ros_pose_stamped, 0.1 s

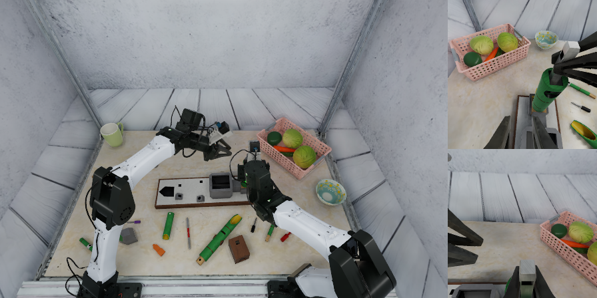R 384 -159 239, 97 3 -24, 3 -100 1, 12. L 427 -83 222, 9 -86 -50, -99 -11 1, 25. Camera -127 -64 881, 65 0 -76, -1 -100 0
right_pose: {position: {x: 0.3840, y: -0.1593, z: 0.2390}, orientation: {x: -0.786, y: -0.018, z: -0.618, w: 0.005}}
right_gripper: {position: 0.0118}
left_pose: {position: {x: 0.4267, y: -0.0830, z: 0.2224}, orientation: {x: 0.647, y: -0.574, z: 0.371, w: 0.337}}
left_gripper: {position: 0.0245}

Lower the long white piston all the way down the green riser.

right_pose: {position: {x: 0.3841, y: -0.1585, z: 0.2284}, orientation: {x: -0.797, y: -0.022, z: -0.603, w: 0.002}}
right_gripper: {position: 0.0000}
left_pose: {position: {x: 0.4269, y: -0.0831, z: 0.2227}, orientation: {x: 0.647, y: -0.574, z: 0.372, w: 0.337}}
left_gripper: {position: 0.0247}
